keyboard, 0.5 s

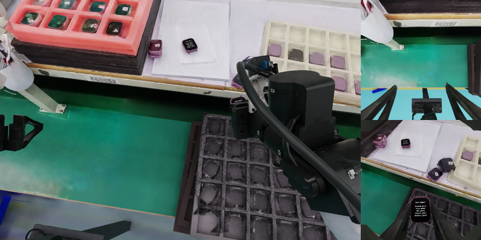R 137 395 208, -14 69 71, 98 -1 20, 39. L -350 387 160, 7 88 48, 99 0 -15, 92. Camera 699, 0 92 40, 100 0 0

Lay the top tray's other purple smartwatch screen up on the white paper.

R> a16 r8 w69 i4 j1 x39
